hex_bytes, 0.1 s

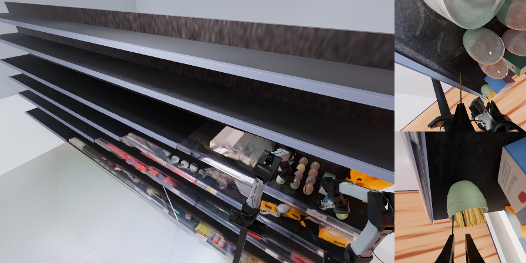R 830 1015 639, 62 78 -5, 33 -20 92, 15. L 589 976 819, 48 86 -18, 85 -40 33, 0. Camera 1094, 0 59 81, 100 0 0

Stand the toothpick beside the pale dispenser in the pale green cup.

7CF80A7947FE805813D38800800800800800800FFF
